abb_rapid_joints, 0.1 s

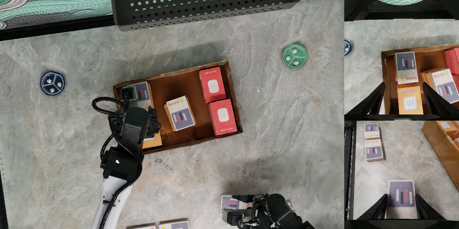R joints 31 59 24 -20 -27 -40, 176 -111 69, 22 65 -72, 97 -23 10, 56. L joints -23 115 92 -34 -9 -19, 477 125 117, 56 -8 -83, -4 -100 6, 77. Camera 406 35 1273, 4 -1 -100, -14 -99 0
T_ROB_R: MoveAbsJ [30.7,58.6,24.1,-19.8,-26.8,-39.6], vmax, fine, tool0;
T_ROB_R: g_MoveTo 56.2;
T_ROB_L: MoveAbsJ [-23.2,114.5,91.8,-34.4,-8.9,-19.4], vmax, fine, tool0;
T_ROB_L: g_MoveTo 77.4;

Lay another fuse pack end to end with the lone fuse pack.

T_ROB_R: MoveAbsJ [27.4,55.5,20.4,-22.1,-37.0,-52.0], vmax, fine, tool0;
T_ROB_R: g_MoveTo 43.6;
T_ROB_L: MoveAbsJ [-24.7,120.1,99.4,-37.5,-14.1,-24.6], vmax, fine, tool0;
T_ROB_L: g_MoveTo 78.3;
